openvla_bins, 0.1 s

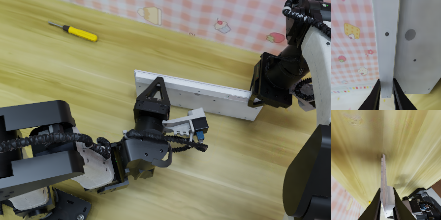R 185 -24 708, -27 42 87, -20 86 -47, 20. L -13 -51 712, 20 -87 44, -3 45 89, 24. Camera 764, 0 -34 -94

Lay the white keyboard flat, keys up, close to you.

128 130 127 125 125 127 0 128 128 128 128 128 128 0
